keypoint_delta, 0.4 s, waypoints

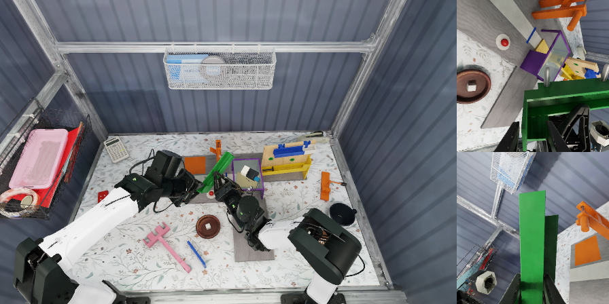R -39 701 467, -48 -8 87, 44 84 32, 19. L -104 705 422, 52 74 42, 54 -67 52, 25. Camera 925, -1 78 63, 100 1 0

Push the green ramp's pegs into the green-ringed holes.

R500498499509512506493481495 L475469476499503501493507495
